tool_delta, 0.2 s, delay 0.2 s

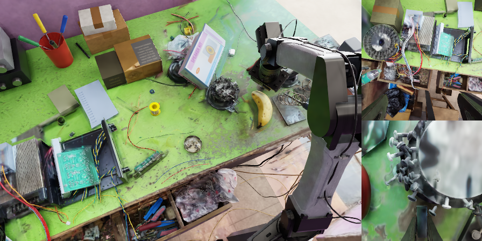R 281 686 485, 24 93 28, 75 1 -66, 15. L -294 386 -9, -29 86 43, 84 1 54, 92. Camera 701, 0 89 45, 100 0 0

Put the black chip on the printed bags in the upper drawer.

R506492439509503487485 L500500500500500500500
